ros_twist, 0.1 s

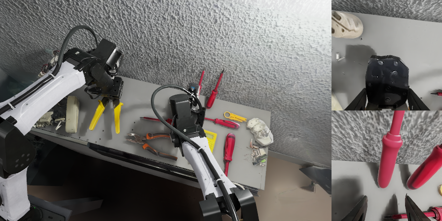R 522 -82 38, 73 -9 -68, 4 -98 17, 53. L 471 221 73, 17 2 -99, 15 -99 0, 56. Camera 216 -70 750, 34 11 -93, 31 -95 0

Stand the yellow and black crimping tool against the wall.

right_twist: {linear: {x: -0.033, y: 0.024, z: 0.023}, angular: {x: -0.36, y: 0.30, z: 0.53}}
right_gripper: {position: 0.054}
left_twist: {linear: {x: 0.019, y: -0.008, z: 0.086}, angular: {x: 0.05, y: -0.50, z: -0.06}}
left_gripper: {position: 0.016}
